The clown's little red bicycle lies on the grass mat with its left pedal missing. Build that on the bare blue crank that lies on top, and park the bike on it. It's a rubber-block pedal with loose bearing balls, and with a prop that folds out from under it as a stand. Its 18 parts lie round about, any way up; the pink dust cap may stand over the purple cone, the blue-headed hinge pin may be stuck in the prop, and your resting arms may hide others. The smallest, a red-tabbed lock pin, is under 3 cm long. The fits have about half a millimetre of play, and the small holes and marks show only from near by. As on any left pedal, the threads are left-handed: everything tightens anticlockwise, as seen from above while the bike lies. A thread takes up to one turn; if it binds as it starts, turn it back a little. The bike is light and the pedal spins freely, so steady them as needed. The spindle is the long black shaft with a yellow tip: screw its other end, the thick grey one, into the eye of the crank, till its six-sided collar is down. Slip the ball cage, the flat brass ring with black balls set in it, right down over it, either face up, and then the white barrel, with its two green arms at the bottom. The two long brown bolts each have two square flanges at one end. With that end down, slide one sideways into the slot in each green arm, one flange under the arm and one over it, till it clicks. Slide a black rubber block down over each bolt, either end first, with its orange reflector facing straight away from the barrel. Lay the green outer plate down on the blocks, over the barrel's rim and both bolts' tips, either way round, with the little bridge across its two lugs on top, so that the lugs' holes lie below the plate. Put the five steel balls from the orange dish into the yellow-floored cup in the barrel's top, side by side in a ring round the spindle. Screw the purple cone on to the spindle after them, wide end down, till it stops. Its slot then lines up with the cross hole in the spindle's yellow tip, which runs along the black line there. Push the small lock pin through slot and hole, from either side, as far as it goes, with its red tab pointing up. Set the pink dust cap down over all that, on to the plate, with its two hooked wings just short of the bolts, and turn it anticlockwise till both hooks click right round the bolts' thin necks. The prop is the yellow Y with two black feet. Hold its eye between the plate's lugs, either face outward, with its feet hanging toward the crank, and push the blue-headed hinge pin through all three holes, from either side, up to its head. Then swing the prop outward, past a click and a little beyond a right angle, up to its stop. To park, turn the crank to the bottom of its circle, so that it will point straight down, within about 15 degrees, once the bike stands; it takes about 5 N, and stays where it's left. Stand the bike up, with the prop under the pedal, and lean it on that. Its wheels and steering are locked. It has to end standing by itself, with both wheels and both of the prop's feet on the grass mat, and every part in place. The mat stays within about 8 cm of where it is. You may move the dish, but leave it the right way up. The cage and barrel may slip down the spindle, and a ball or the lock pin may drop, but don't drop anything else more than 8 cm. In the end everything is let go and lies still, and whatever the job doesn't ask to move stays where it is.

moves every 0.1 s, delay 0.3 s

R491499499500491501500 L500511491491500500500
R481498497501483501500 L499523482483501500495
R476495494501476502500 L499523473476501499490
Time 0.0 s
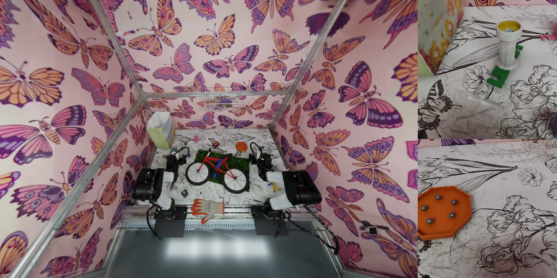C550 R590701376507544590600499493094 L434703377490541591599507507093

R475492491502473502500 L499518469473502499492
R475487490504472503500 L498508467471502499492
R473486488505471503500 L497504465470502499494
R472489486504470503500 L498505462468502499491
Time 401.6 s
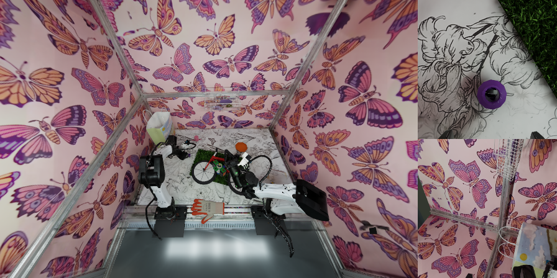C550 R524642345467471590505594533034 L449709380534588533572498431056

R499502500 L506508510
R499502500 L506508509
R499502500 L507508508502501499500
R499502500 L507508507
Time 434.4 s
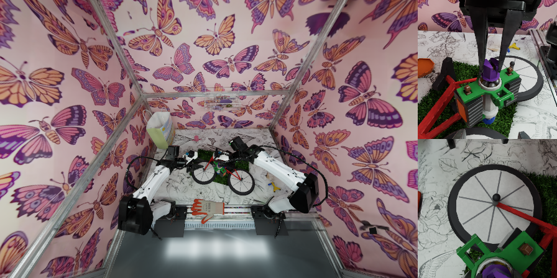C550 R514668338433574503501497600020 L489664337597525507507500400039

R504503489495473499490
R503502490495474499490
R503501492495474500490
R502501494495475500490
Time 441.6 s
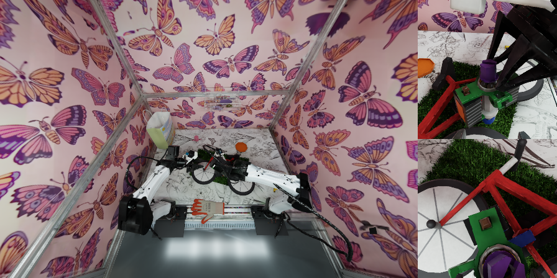C550 R514671337480577561595500531047 L489664337597525507507500400039

R498495503502501502500
R499496501
R499497500
hold
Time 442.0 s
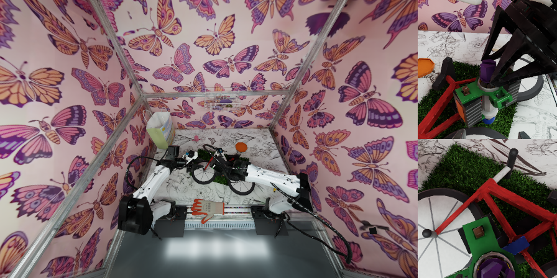C550 R515669339482574565596499528047 L489664337597525507507500400039

hold
hold
hold
R500500499500499500460
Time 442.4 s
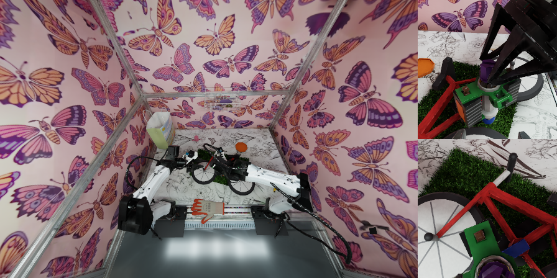C550 R515668339482573565596499528047 L489664337597525507507500400039

R500500499500499500460
R500501499500499500472
R500501499500499500481
R500501499500499500481
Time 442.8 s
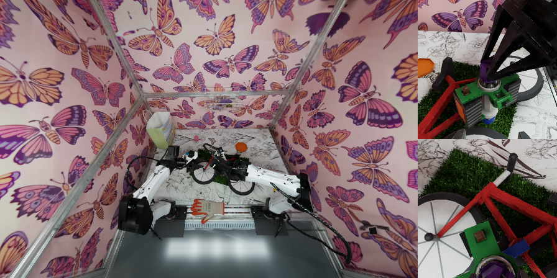C550 R515668339482573565596499528024 L489664337597525507507500400039

R500501499500499500481
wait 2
R501501499
R501502499
hold
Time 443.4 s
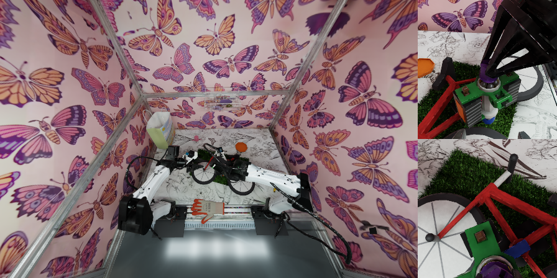C550 R514668339481573566596500528020 L489664337597525507507500400039

hold
hold
hold
R495500499499493500490
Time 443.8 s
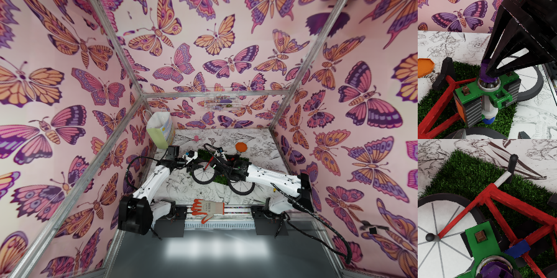C550 R515668339481573566596500528020 L489664337597525507507500400039

R490499498500485500490
R491498498500480500490
R492498498500477501490
R492499498499475501490
R492499497499474501490
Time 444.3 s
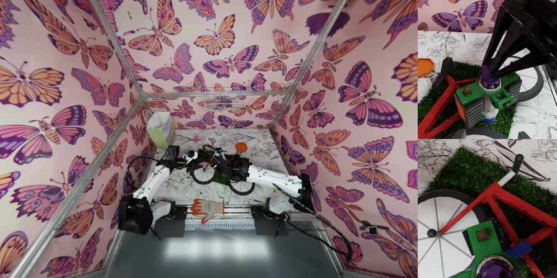C550 R514668339477573564594498535020 L489664337597525507507500400039

R491499496499473501490
R492500495500473501490
R492500495500472501490
R493500495500472501490
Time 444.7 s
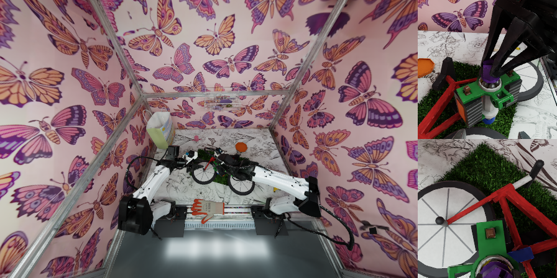C550 R514668339466573559586499551020 L489664337597525507507500400039

R493500494499473500490
R494501494499473500490
R495501493499473500490
R496501493499472501490
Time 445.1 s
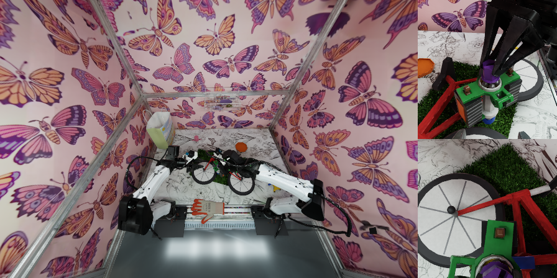C550 R514668338452574548569499572020 L489664337597525507507500400039

R496502492499472501490
R497502492499473500490
R496502492499473500490
R497503492498473500490
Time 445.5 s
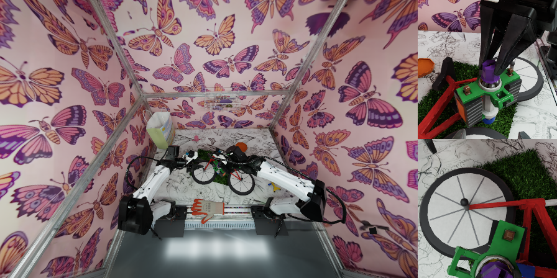C550 R514669338444574537554498584020 L489664337597525507507500400039

R498503492497473499490
R498503491496473499490
R499503491496473499490
R500503491496473499490
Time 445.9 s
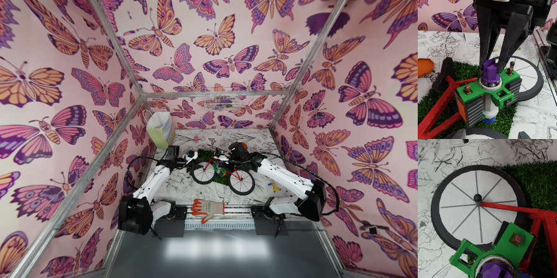C550 R514669338436573523530497595020 L489664337597525507507500400039

R501503490495473499490
R501503490495473499490
R502503489495474499490
R503503489494474500490
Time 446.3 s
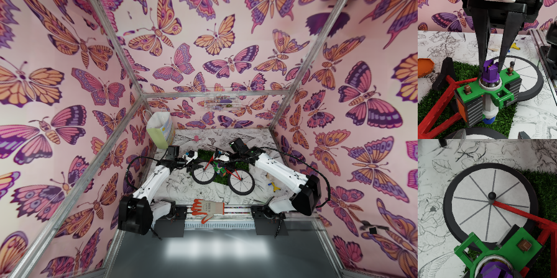C550 R514669338433574508507496600020 L489664337597525507507500400039

R504503489494474499490
R505503489493474499490
R505502490493475499490
R505502491493475499490
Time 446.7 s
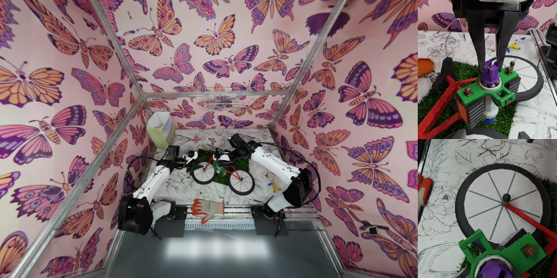C550 R514669338434575492483496598020 L489664337597525507507500400039

R504502493494476499490
R504501494494476500490
R503501496494476500490
R501501497495475501490
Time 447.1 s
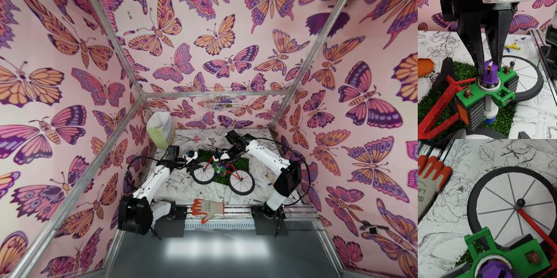C550 R514669338439575476460497592020 L489664337597525507507500400039

R502501497495482501490
R502501496496489502490
R502501496496495502490
R501501498495498501490
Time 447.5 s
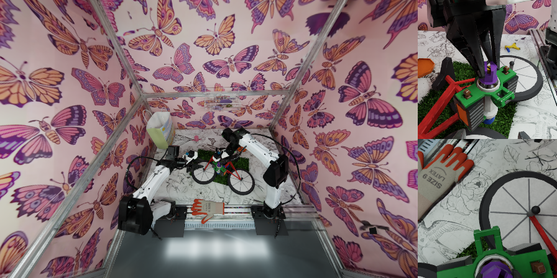C550 R514669338447576462440499580020 L489664337597525507507500400039

R501501498495499501490
R501501498494500500490
R500501498495500500490
R500501498495501500490
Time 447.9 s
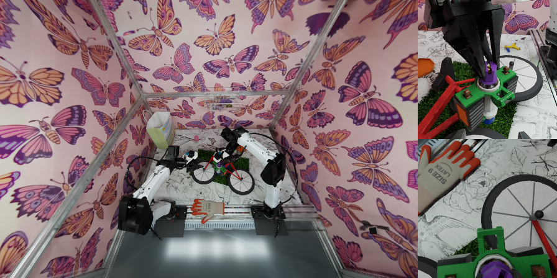C550 R514669338449576460435497576020 L489664337597525507507500400039

R500501498496501500490
R500500498497501499490
hold
hold
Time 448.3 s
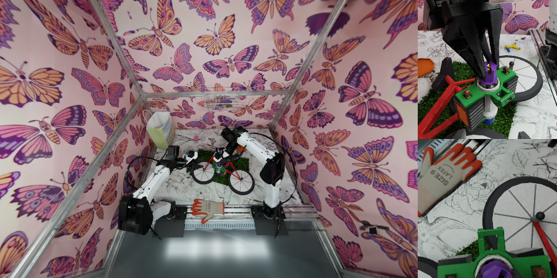C550 R514669338449574457435498576020 L489664337597525507507500400039

hold
hold
R500501499499500500529
R500501499499500500529
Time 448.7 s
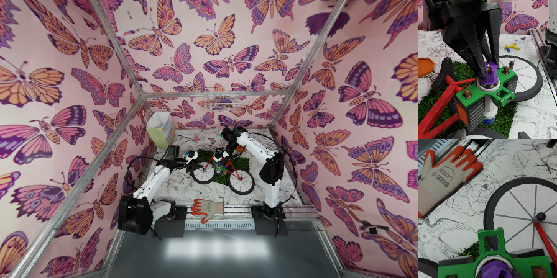C550 R514669338448574457435499576020 L489664337597525507507500400039

R500501499499500500524
hold
hold
hold
hold
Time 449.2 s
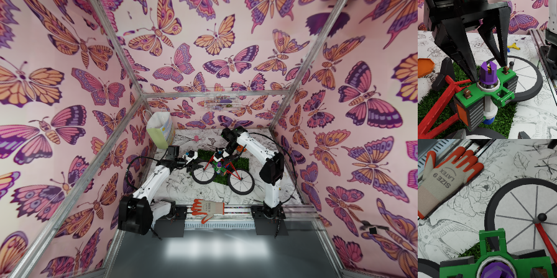C550 R514669338448573456435500576047 L489664337597525507507500400039

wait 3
R497500505501505500500
R494500509501510501500
R494500509502510501500
R494495509503514502500
R495488509505518503500
R496484507506521504500
R497482507506523504500
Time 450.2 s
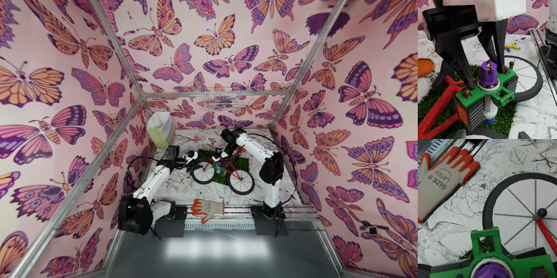C550 R513672339447573457440504580047 L489664337597525507507500400039

R496483509507524504500
R496486511507525503500
R496487512507525502500
R497487514507526502500
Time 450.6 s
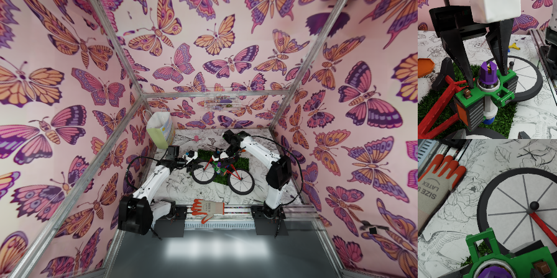C550 R513672338440573467456505590047 L489664337597525507507500400039

R496487513508526502500
R497487513508526502500
R497486512508526502500
R498485512509527502500
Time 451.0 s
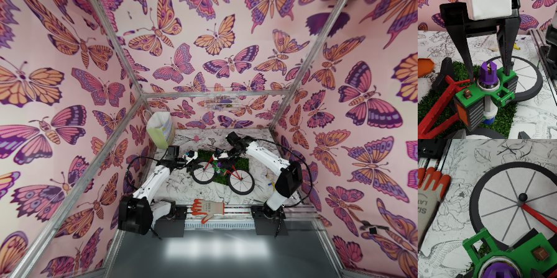C550 R514672338436573478475507597047 L489664337597525507507500400039

R498486511509527502500
R499486511509527503500
R499486511508527503500
R499486511508527503500
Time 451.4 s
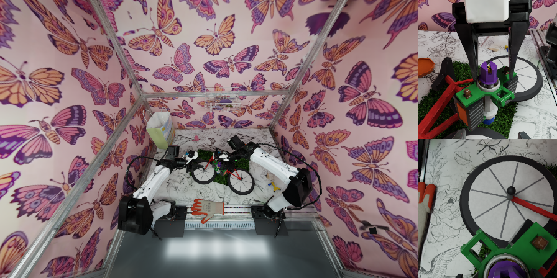C550 R514672337434575495500507600047 L489664337597525507507500400039

R499486511507520503500
R499486511507514503500
R499486511507509503500
R499486510508506503500
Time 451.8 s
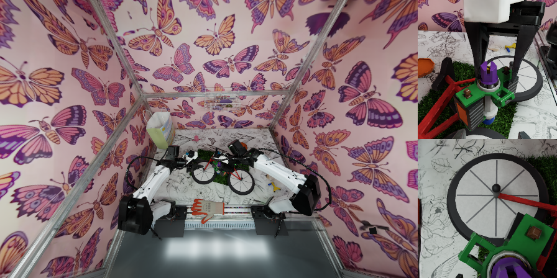C550 R514672336436576510522505597047 L489664337597525507507500400039

R499486510508505503500
R500487509508504503500
R499487508508503503500
R498488506506501503500
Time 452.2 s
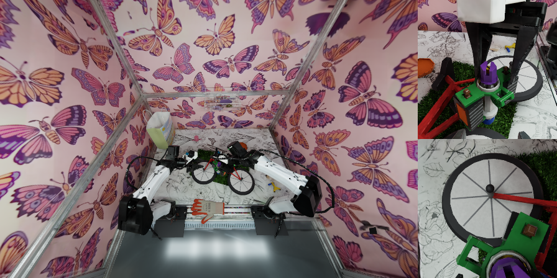C550 R514672337437576514529506596047 L489664337597525507507500400039

R497492504504500502500
R498497503
R499499501
hold
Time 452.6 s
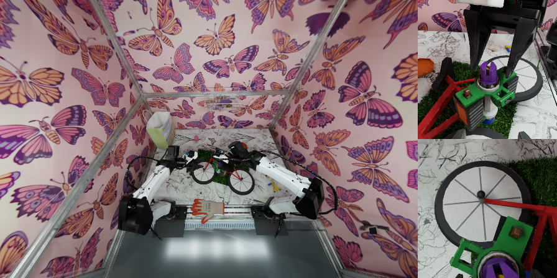C550 R514670338436574521532501595047 L489664337597525507507500400039

hold
hold
R499500500500499500460
R499500500500500500460
R499500500500500500472
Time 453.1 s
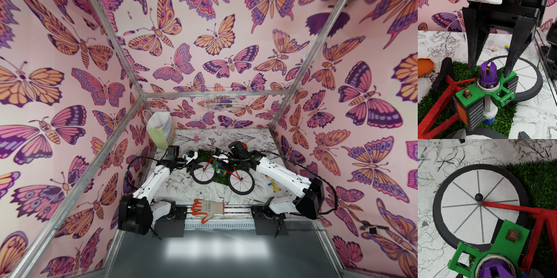C550 R514669339436573522532500595047 L489664337597525507507500400039

R499500500500500500480
R500500500500500500480
R500500500500500500480
hold
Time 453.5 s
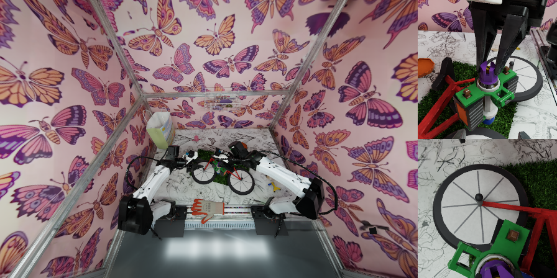C550 R514669339436573522532500595021 L489664337597525507507500400039

hold
hold
hold
R500500500500500500524
R499500500500500500524
R499500500500500500520
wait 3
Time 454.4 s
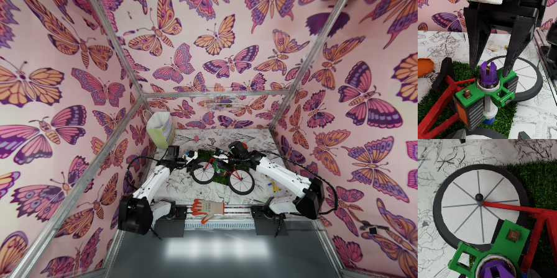C550 R514669339436573522532500595043 L489664337597525507507500400039

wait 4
R500498506500507501500
R500496511501513503500
R500496510501518505500
R501497507501521505500
R506501503500524504500
R509500503500526503500
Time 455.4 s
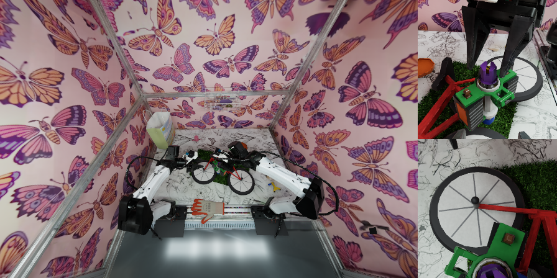C550 R513668340436573526537499593043 L489664337597525507507500400039

R510500504500527502500
R510501505500528502500
R511502504500528502500
R512503504499528501500
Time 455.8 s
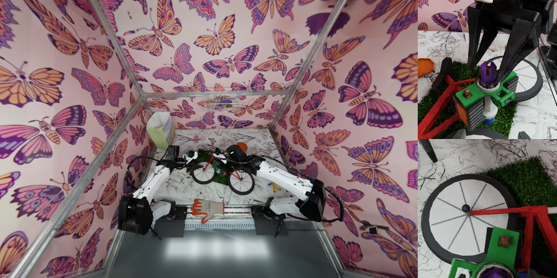C550 R513669340440571536551500586043 L489664337597525507507500400039

R513501504500528501500
R513501504500529501500
R513502504500529500500
R513502505499529500500
